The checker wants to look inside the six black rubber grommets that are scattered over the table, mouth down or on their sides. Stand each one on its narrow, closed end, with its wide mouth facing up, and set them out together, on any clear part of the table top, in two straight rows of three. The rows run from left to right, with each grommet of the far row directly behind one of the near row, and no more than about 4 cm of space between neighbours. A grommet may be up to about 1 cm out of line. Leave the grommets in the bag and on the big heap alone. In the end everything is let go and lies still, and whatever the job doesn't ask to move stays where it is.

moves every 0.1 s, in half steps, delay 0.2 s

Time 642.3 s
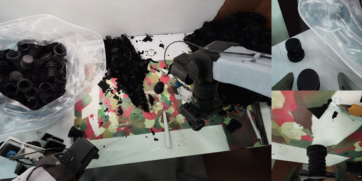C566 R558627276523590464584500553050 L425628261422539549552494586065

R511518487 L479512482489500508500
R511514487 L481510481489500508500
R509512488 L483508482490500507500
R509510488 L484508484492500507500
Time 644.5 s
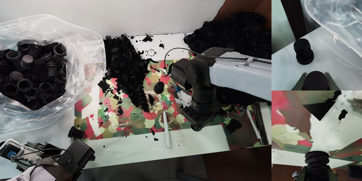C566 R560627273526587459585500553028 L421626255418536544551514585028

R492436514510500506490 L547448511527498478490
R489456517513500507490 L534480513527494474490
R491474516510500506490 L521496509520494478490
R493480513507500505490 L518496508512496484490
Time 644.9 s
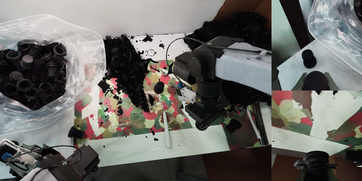C566 R559621273526588460585500553028 L425618256419535547552509585028

R493480513506500503490 L518496508510498485490
R492480511506500503490 L519496510508498486490
R494482510506500503490 L514498508506498490490
R497488506 L506498503
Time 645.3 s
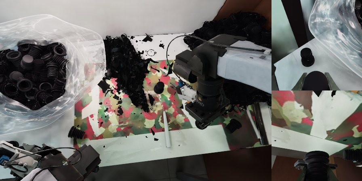C566 R559620274525588461585500553028 L426618256420536547551502586028

R499492503
hold
hold
hold
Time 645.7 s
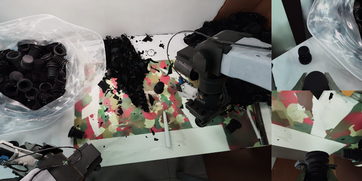C566 R558618275524589462585499553028 L427618257420538547551500586028

hold
R495502503507496510490 L524502503492506493490
R490506503512490518490 L549506503483510486490
R488510502518484529490 L565510503474514478490
R491516491514480531490 L567516498465514473490
R491522487514478534490 L567518493458516473490
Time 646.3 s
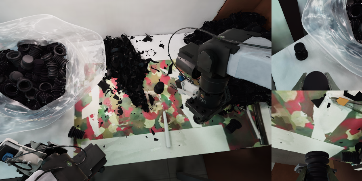C566 R556617277517594472583501555028 L434618258425545549555500584028

R490522485514476534490 L569520492453520473490
R491522484514476534490 L570522491451522472490
R491522487514474534490 L570520491451524472490
R491524487514474534490 L573520492451524472490
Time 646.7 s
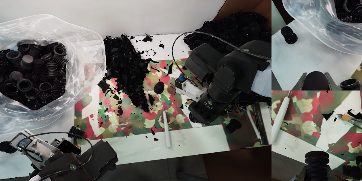C566 R554619278501599488576507564028 L445619258438565545562505578028

R490526485514474534490 L575520491452526471490
R489526483515474535490 L578520492452526471490
R489524483515474535490 L577522490452526471490
R488524482515472535490 L575522491452526471490
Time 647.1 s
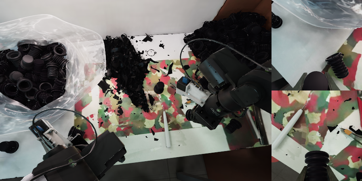C566 R551620280480598503566511574028 L459620258457584534573510568027

R485524481515472535490 L570524491452524471490
R487528480515470535490 L567524493452524471490
R489530479515470535490 L566522491453524468490
R489530476515470535490 L563522491453524468490
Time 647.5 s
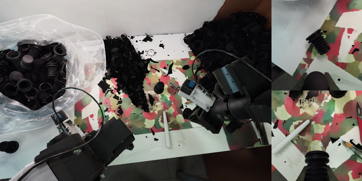C566 R549621281464592513557511581028 L469621258472593522581511558027

R490530473515470535490 L561520490453524468490
R492530473516470537490 L556522490453526468490
R494530472517470539490 L552524487454526466490
R493530470517468539490 L539532488454526466490
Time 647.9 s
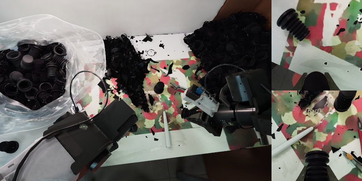C566 R548624282446582521547508588028 L478623258488599504588509548027

R491526466517468539490 L527538487454526466490
R490524465506474528490 L517530489465520473490
R490530460503474526490 L513528491473516476490
R491530466506474528490 L512524493480514479490
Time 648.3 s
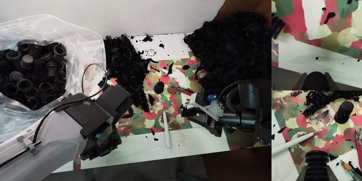C566 R548625282431567525536503593028 L481627258501599484593505537027

R495532466504478525490 L510526497482510483490
R495532462501480522490 L507526496487506489490
R494528464502482520490 L506526499491504491490
R497528465498484517490 L504526500494502494490
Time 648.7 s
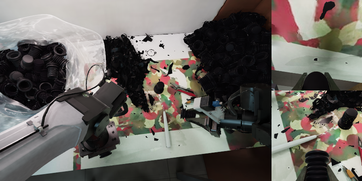C566 R547626283421556524528498596028 L482630256507597476595501532027

R497532465495488512490 L501524497494502497490
R498532467493490508490 L497520495492500498490
R498530467492492507490 L497518495492500498490
R499526469491494505490 L497518495492500498490
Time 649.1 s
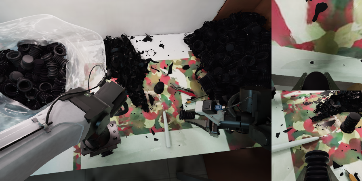C566 R547628282418552523524496597028 L483631257508597477595500531027

R500522470491494505490 L497518495492500498490
R500522470490496503490 L497516495494500497490
R500522470490496503490 L497514495
R501522472490496503490 L496508493
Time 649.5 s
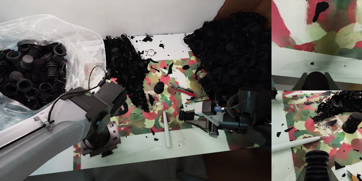C566 R547629281417551522524497597028 L483632257509596475595499531027

R501518477492496502490 L495508491
R500508488 L495508491
R501502493 L495506496
R501502497 L496502497
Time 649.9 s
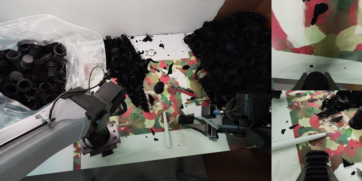C566 R547631279416551519522500598028 L483633256509596474595499531027

hold
hold
hold
hold
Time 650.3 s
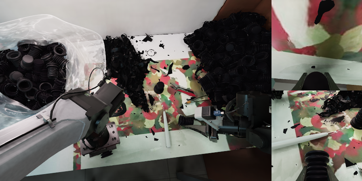C566 R547631278416551518522500598028 L482633256509596473595500531027

R500500500500500500540 L501500502501500502540
R500500500500500500540 L501500502501500502540
R500500500500500500525 L501500502501498502526
L501498502501498502505
hold
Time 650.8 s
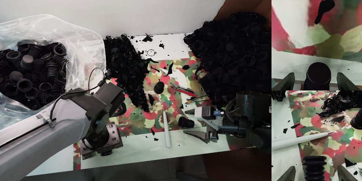C566 R547631278416551518522500598069 L482633256509596473595500531069

hold
hold
hold
R497476504 L503476505
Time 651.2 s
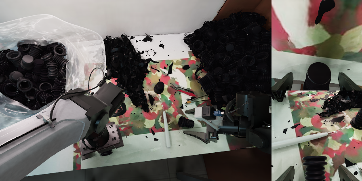C566 R547631278416551518522500598069 L482633256509596473595500531070

R495452507 L507452508
R494444515502500492500 L510446515512500500500
R491442530509500484500 L515452524528502501500
R494460531508502468511 L510460518541502505510
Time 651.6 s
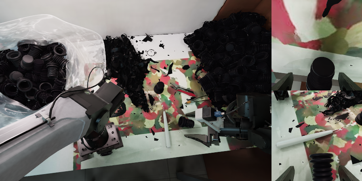C566 R547629276417553515522507597069 L482630256507595471595502532070

R493472524505500459511 L505466513551502511510
R494482526506502451505 L493480504552498517505
R496488530508502448500 L483492498553496521500
R497492529507504446500 L480498502553494521500
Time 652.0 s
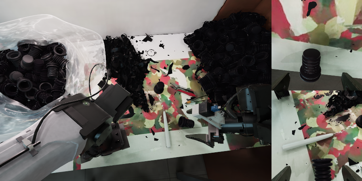C566 R546626275426567510520508598080 L485626257505600493596498529080

R499492528505506447500 L479496503554492521500
R502496529505506447500 L480496509557492521500
R504502528503506446500 L480496513559492520500
R506506524500506445500 L480496518559492520500
